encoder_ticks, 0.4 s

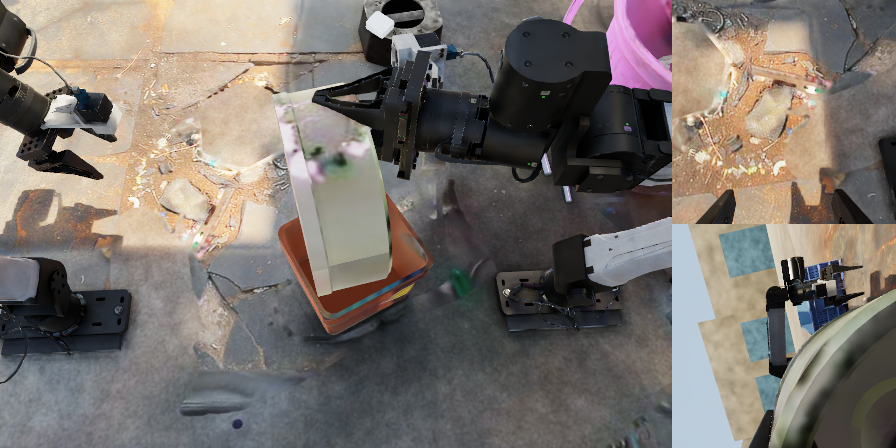R joints 81 64 69 -11 9 102, 85 -26 412, 30 95 -10, -22 -4 -97, 13. L joints -3 77 67 -83 30 97, 194 303 173, -9 -50 -86, -99 17 0, 63. Camera -200 -17 781, 40 -3 -92, -5 -100 1
2969,2774,2829,1925,2147,3210,13,2009,2928,2807,1101,2395,3157,63

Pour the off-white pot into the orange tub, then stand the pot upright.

2950,2715,2683,2158,2119,3326,0,2009,2928,2807,1101,2395,3157,62
